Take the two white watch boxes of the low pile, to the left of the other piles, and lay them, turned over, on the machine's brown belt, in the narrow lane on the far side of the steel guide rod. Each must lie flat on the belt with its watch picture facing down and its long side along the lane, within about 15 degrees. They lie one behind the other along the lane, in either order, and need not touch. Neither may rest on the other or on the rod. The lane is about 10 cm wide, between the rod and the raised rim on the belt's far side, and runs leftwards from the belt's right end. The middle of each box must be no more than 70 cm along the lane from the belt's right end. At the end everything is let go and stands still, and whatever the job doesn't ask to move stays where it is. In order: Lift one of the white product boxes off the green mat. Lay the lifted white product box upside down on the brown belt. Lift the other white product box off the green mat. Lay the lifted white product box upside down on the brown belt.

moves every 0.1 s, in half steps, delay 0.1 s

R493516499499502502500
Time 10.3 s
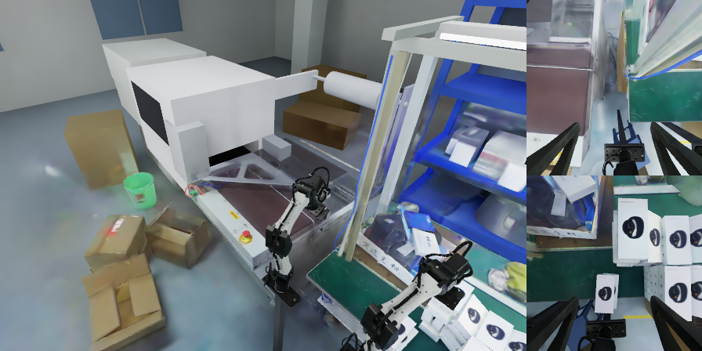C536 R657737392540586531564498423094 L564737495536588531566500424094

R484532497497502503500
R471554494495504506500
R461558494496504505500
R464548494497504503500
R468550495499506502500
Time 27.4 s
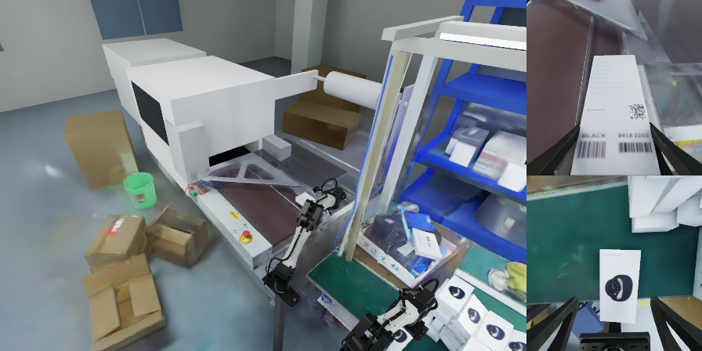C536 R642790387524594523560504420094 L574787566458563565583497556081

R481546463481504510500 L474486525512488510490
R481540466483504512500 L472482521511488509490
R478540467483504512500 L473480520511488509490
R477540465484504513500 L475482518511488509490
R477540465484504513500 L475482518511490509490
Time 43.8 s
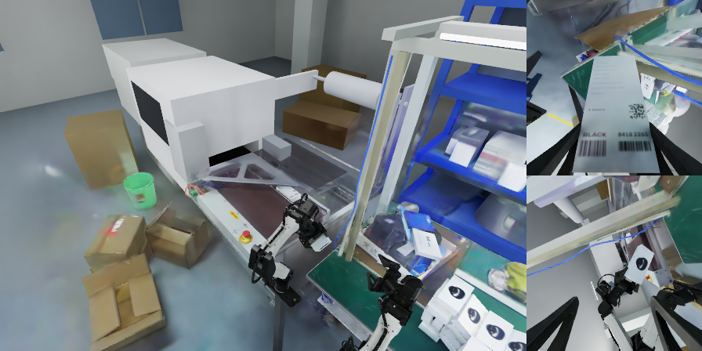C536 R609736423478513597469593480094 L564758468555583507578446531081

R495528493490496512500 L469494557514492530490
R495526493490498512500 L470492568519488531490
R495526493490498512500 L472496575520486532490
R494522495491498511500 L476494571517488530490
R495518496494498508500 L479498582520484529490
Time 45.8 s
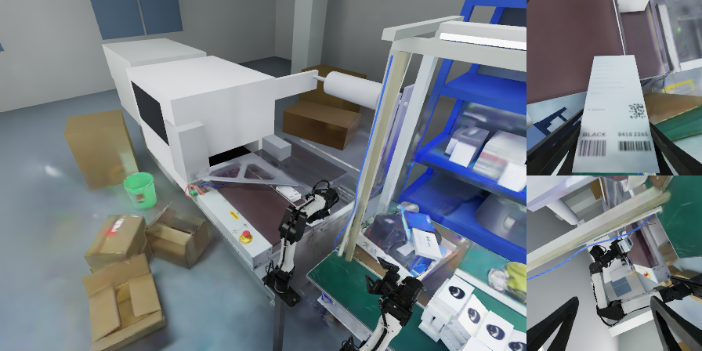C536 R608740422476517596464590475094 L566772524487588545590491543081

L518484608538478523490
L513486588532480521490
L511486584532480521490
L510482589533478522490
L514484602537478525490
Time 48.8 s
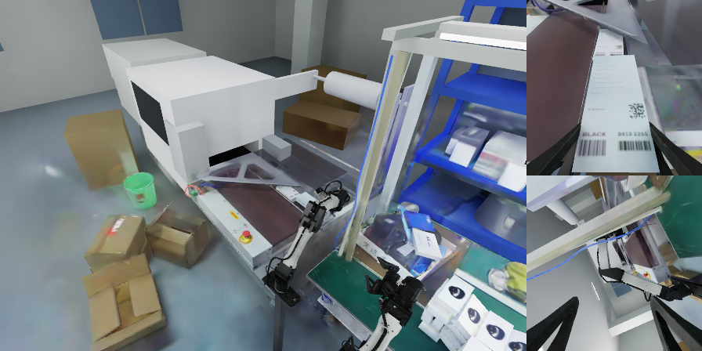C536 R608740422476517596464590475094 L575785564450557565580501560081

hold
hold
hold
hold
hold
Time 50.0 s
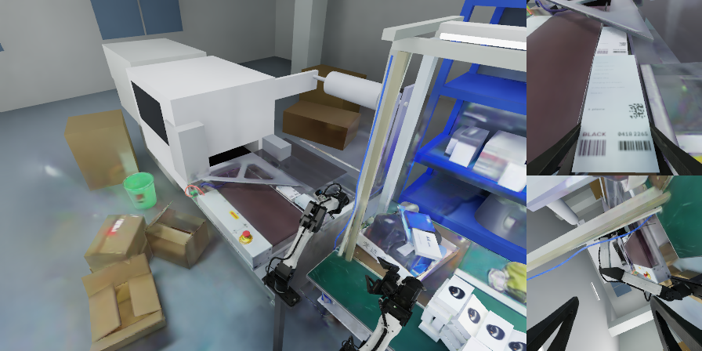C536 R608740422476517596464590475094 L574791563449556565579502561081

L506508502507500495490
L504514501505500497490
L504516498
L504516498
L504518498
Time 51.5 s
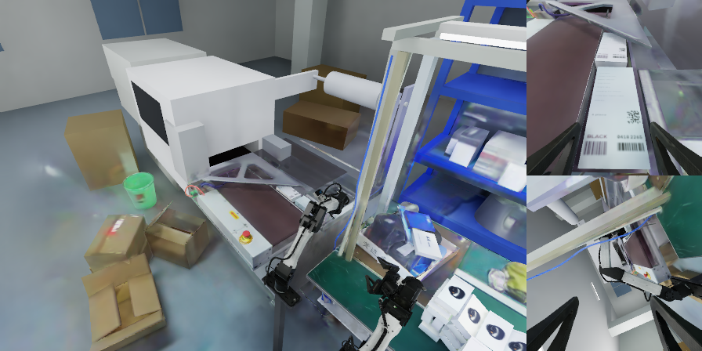C536 R608740422476517596464590475094 L575784566448553567578498562093

L503464477490504500500
L500498474486504501500
L503500477488506498500
L508498481493506496500
L510496485494506495500
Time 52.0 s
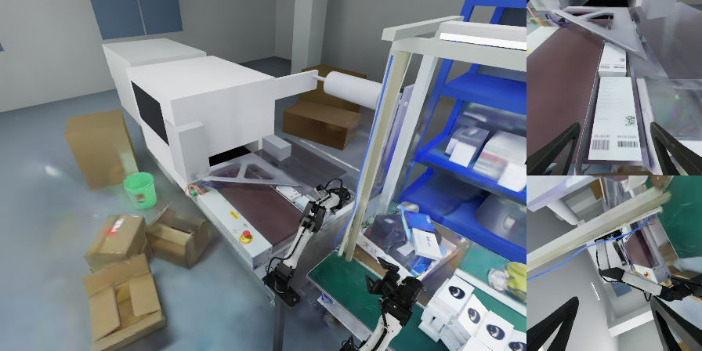C536 R608740422476517596464590475094 L574780565447553566578500563093

L510498485494504495500
L509496486494504495500
L506496489495504496500
L502496494
hold
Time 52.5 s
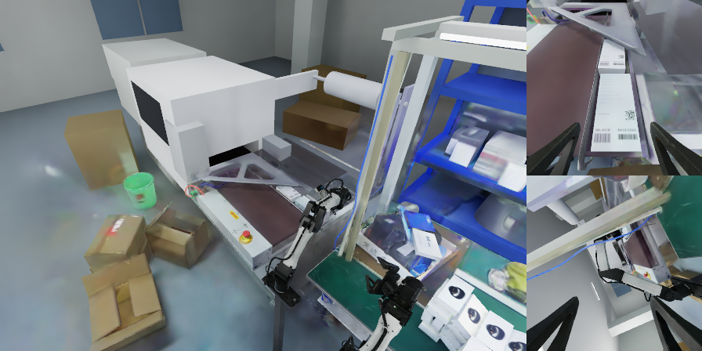C536 R608740422476517596464590475094 L575779563449555566579500561093

hold
L500506503
L500506503
L500504503
L500504503
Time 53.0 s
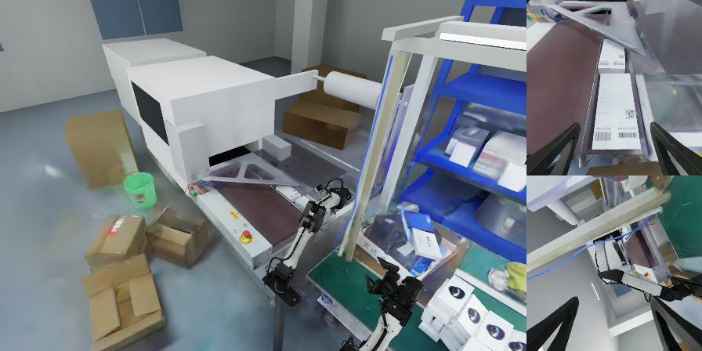C536 R608740422476517596464590475094 L575779563450556566579500561093

L500504503
L500504503
L500504503
L500504503
L500504503
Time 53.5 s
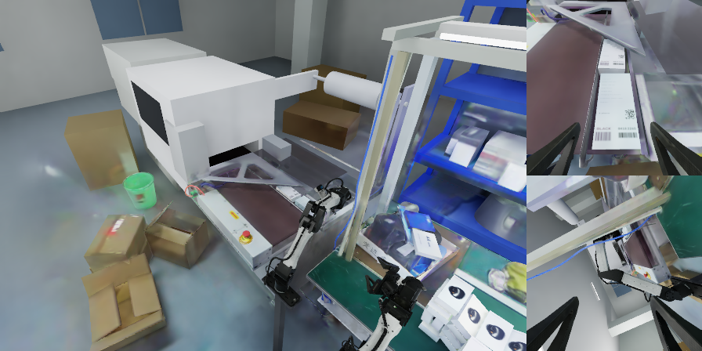C536 R608740422476517596464590475094 L575779563450556566579500561093

L499504502
L499504502
L499504502
L499504502
L499504502
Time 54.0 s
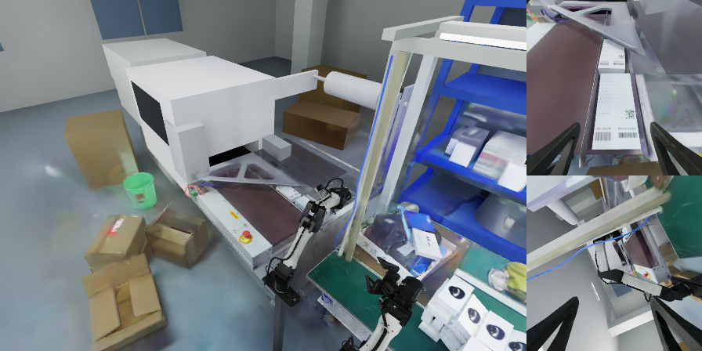C536 R608740422476517596464590475094 L575779563450556566579500561093

L499504502
L499504502
done
